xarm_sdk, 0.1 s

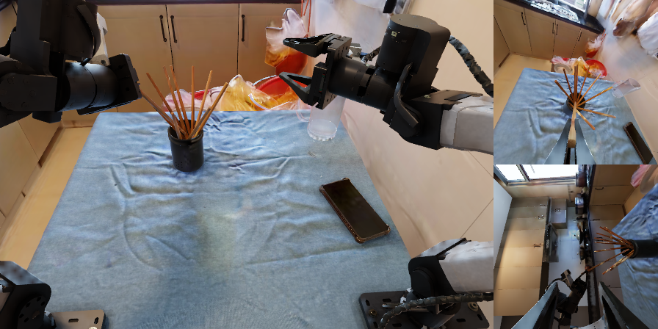R 308 -97 312, 65 76 -2, -2 0 -100, 56. L 304 170 268, 86 -23 -46, -7 -94 33, 6. Camera -195 26 544, 73 -9 -68, -8 -100 4
right.set_servo_cartesian([308.2, -96.8, 312.2, -91.1, 0.9, -40.4])
right.set_gripper_position(511)
left.set_servo_cartesian([304.1, 170.2, 268.1, 144.4, -55.5, 26.1])
left.set_gripper_position(56)

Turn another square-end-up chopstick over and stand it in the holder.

right.set_servo_cartesian([308.2, -96.8, 312.3, -91.2, 0.9, -40.4])
right.set_gripper_position(512)
left.set_servo_cartesian([287.9, 177.3, 303.5, 135.4, -50.6, 31.6])
left.set_gripper_position(0)
